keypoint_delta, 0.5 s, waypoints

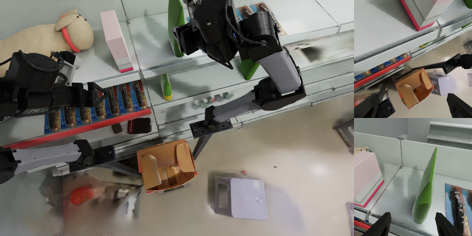R 20 344 433, -50 33 80, 84 -5 54, 61. L -268 460 277, 37 77 52, 93 -31 -20, 92. Camera 816, 0 92 39, 100 0 0

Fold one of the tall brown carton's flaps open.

R505496501505486510501493500 L548542491487529474482517466
